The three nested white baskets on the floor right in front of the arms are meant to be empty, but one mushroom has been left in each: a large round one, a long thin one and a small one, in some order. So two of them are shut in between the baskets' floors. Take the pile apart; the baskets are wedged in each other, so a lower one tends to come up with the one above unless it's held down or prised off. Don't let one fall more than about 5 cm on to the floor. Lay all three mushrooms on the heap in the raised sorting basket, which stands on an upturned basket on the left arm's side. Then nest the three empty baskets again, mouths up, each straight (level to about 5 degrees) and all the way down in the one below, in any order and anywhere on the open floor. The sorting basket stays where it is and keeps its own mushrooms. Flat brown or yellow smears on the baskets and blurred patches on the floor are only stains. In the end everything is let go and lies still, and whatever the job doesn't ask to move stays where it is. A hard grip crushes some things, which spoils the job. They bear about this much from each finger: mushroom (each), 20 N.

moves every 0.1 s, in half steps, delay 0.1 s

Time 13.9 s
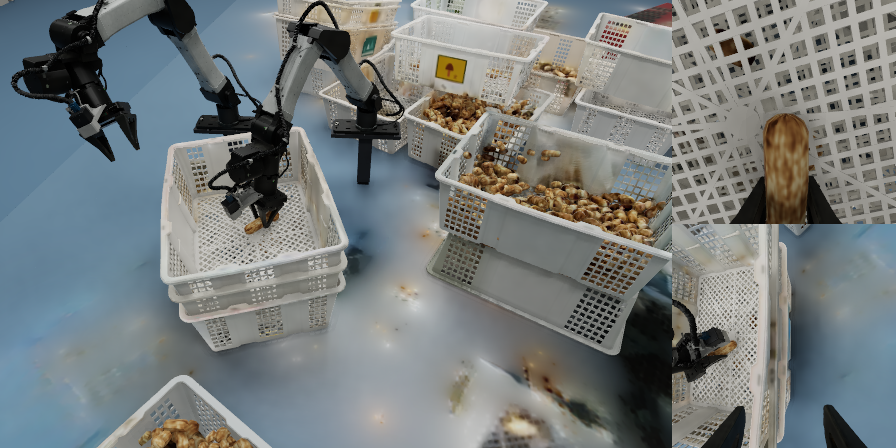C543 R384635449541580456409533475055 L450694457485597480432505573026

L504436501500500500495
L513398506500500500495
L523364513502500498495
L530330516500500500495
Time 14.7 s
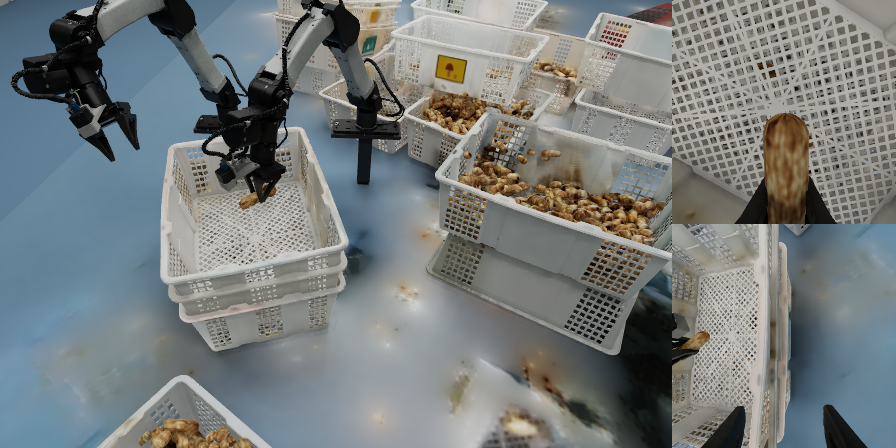C543 R384635449541580456409533475055 L451665454483595476430506571023

L549356545509506495500
L544384546509506495500
L541404544509506495500
L535428541506506497500
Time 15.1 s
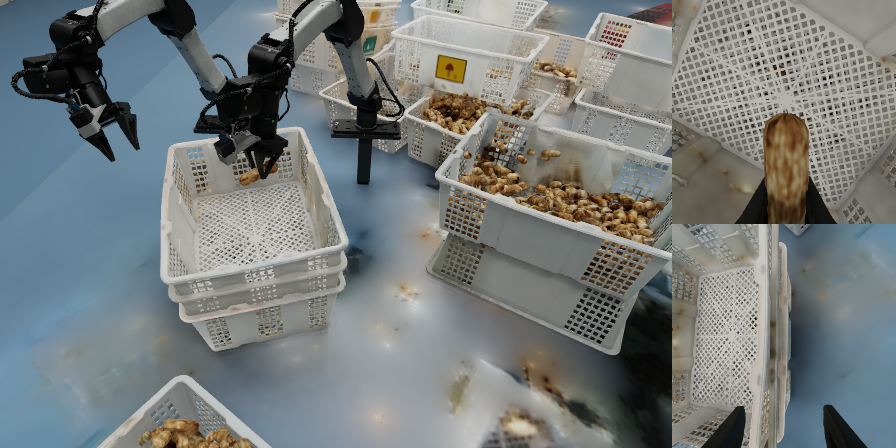C543 R384635449541580456409533475055 L454651455485596477430506571023

L529442538506506499500
L526450534504506499500
L522450529
L521448527
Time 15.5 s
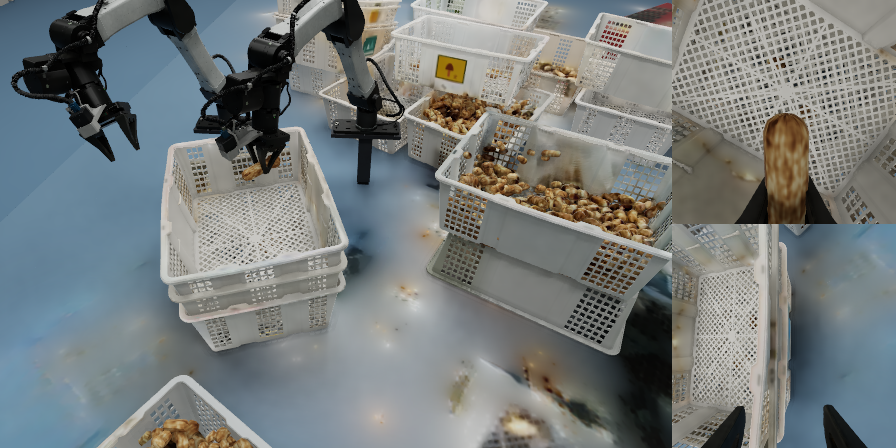C543 R384635449541580456409533475055 L455651456486597480430505571023

L519448525
L518450520
L512458516
L505476511
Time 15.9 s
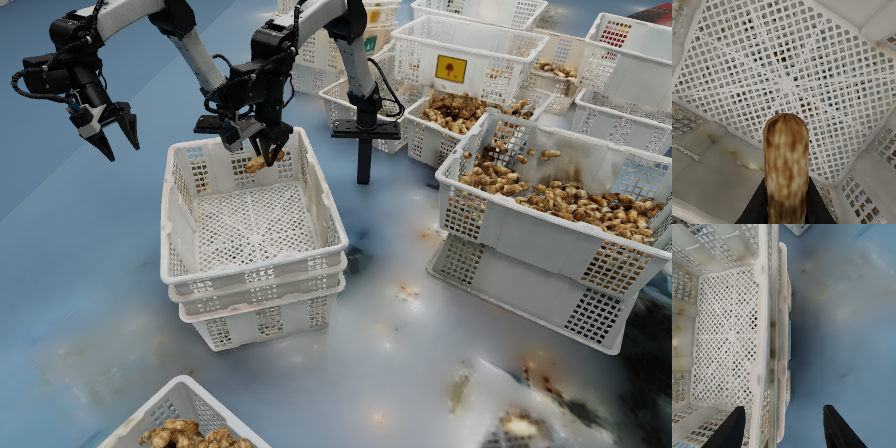C543 R384635449541580456409533475055 L458644458486597478431506573023

L501498508
L498510504
L496512501
L496510501
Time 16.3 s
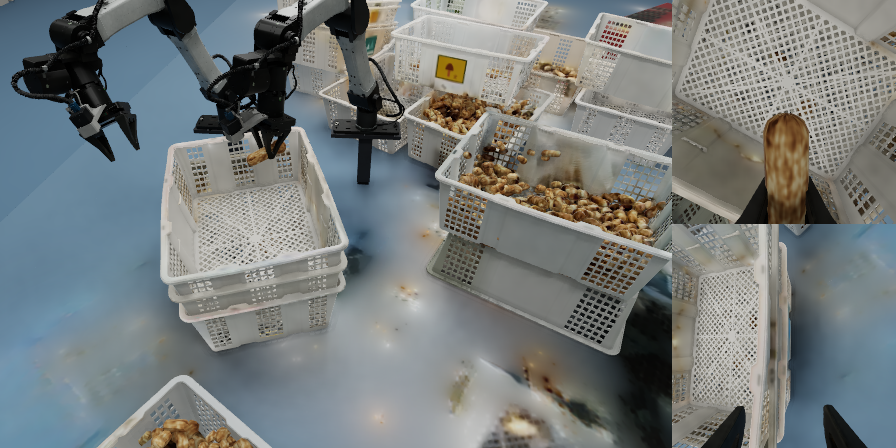C543 R384635449541580456409533475055 L458643459486597479432506573023

L496510501
L496510501
L496510501
L496510499
L498510500
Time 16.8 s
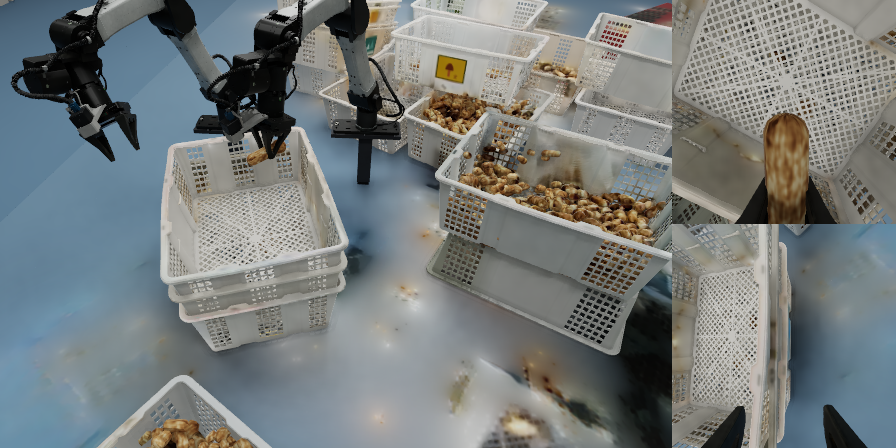C543 R384635449541580456409533475055 L458643459485597479432506573023

L498510500
L509506493500496500500
L518504486500492502500
L548496468498480504500
L575488453496470503500
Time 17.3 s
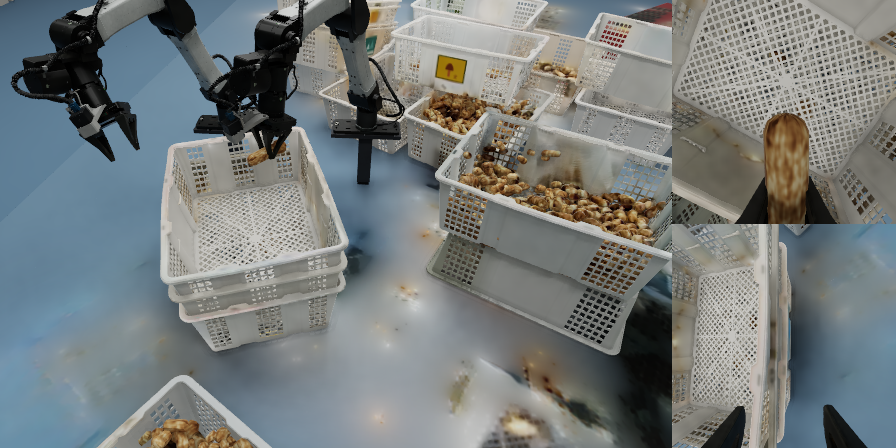C543 R384635449541580456409533475055 L460643458485597479430505572023

L612474432491454507500
L635460421487444508500
L666446418482432512500
L684432419476426511500
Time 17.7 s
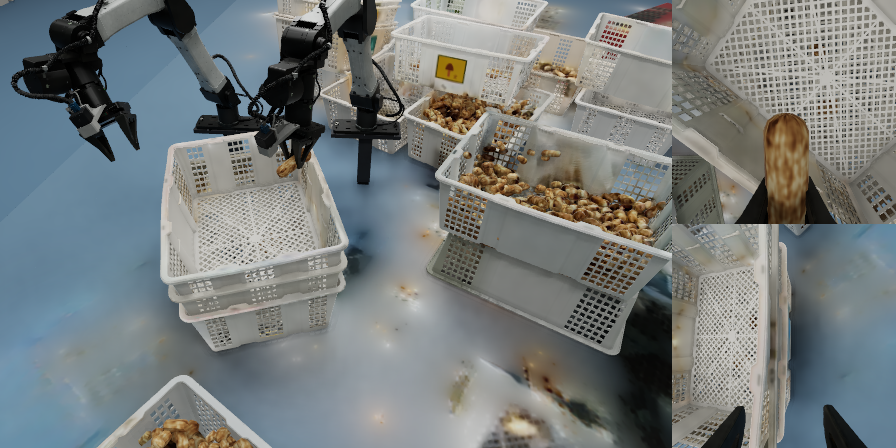C543 R384635449541580456409533475055 L481643447490597477414504551023

L696420430472424511500
L701414443468424510500
L702416453469426508500
L705416460467428504500
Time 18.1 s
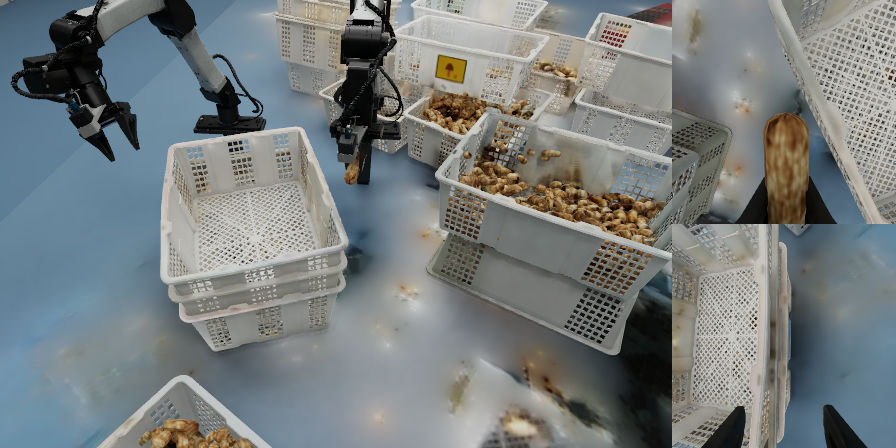C543 R384635449541580456409533475055 L515638438498595468401502513023

L702426463470434500500
L702436465472440498500
L703454476474444495500
L706478482481446493500
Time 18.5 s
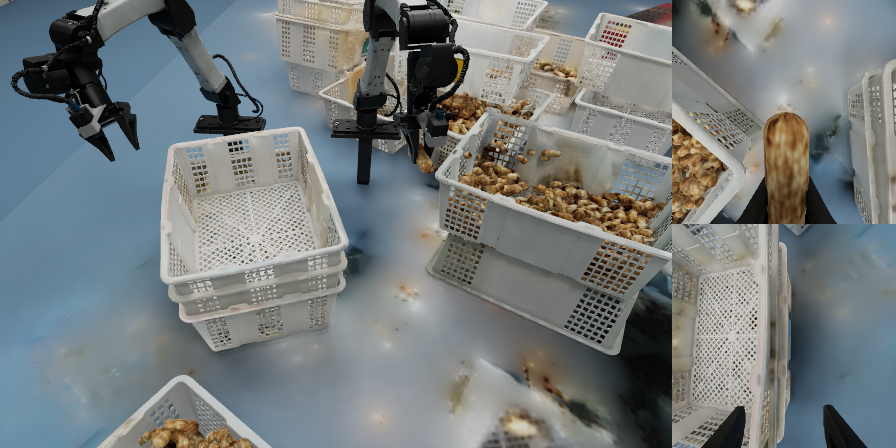C543 R384635449541580456409533475055 L549628435510590458402501479023

L704498500487448494500
L707500508489450495500
L704494526487450492500
L705488538485450490500
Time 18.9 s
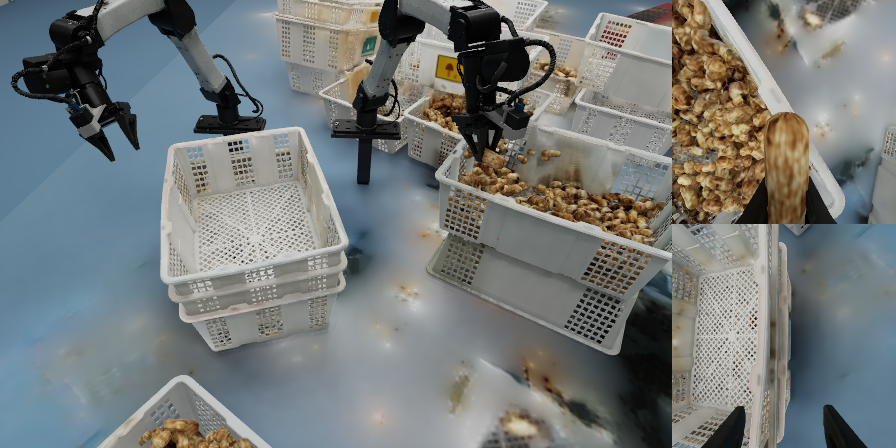C543 R384635449541580456409533475055 L582630438522589460411501454023

L696490559487452490500
L695492567487452488500
L681514568489456491500
L670534560491460491500
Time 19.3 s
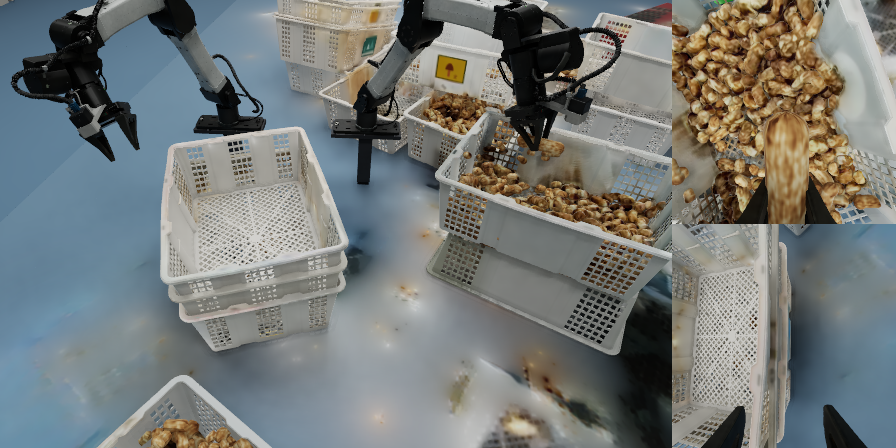C543 R384635449541580456409533475055 L612631452533587465426501433023

L627570528497472496500
L595594500498482498500
L566604476500490498500
L549606466500494498500
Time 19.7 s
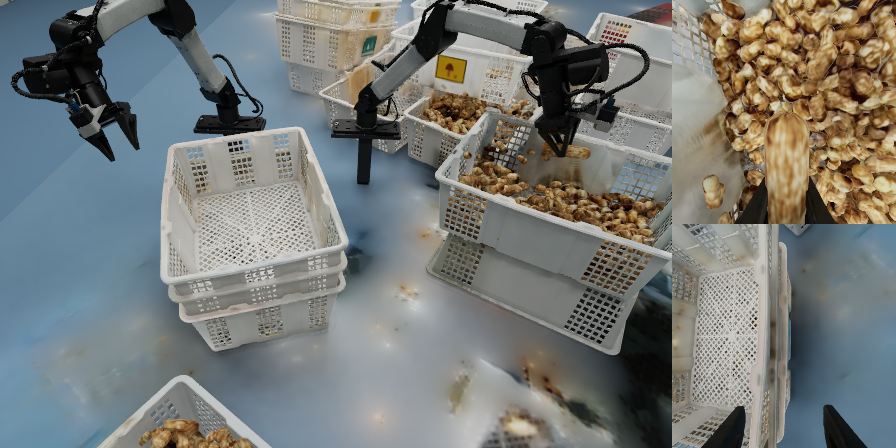C543 R384635449541580456409533475055 L628646457534589471434501425023

L545608467500494498500
L540610469500494498500
L536594474500494498500
L531574478499494496500
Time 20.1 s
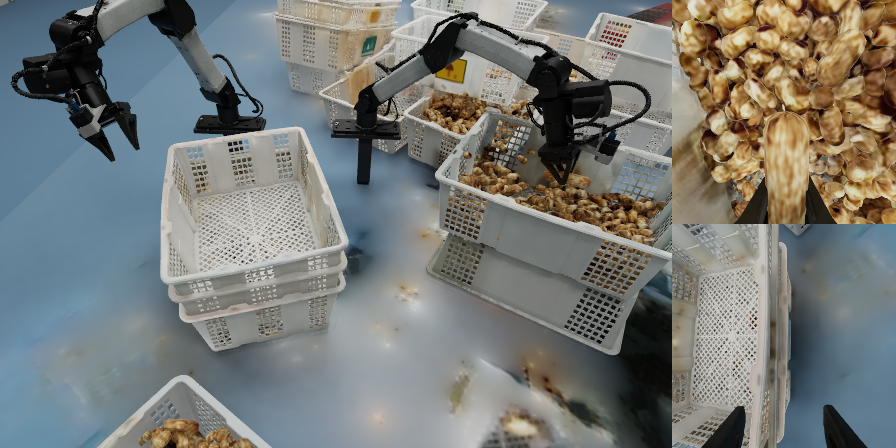C543 R384635449541580456409533475055 L632662454532591473434501425023

L529552480497494494500
L527536479497494494500
L522526485497494494500
L520520488497494494500
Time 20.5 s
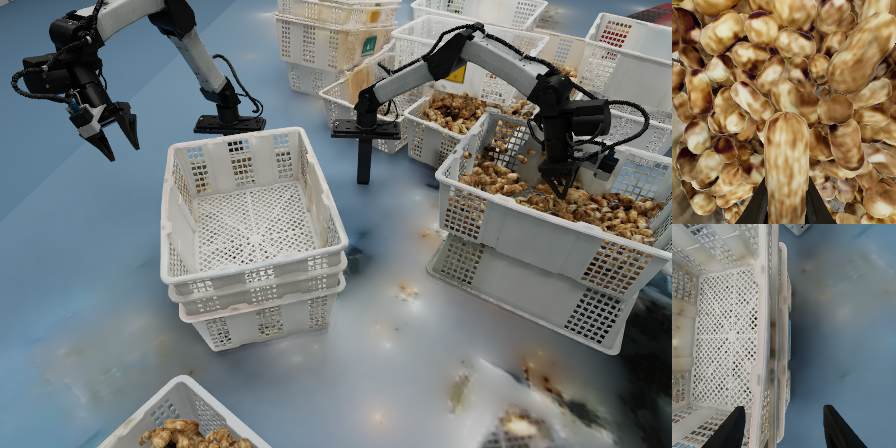C543 R384635449541580456409533475055 L633669453531591473434501425023

L518506488497494494500
L518500488497494494500
L515502490497494494500
L515502490497494494500
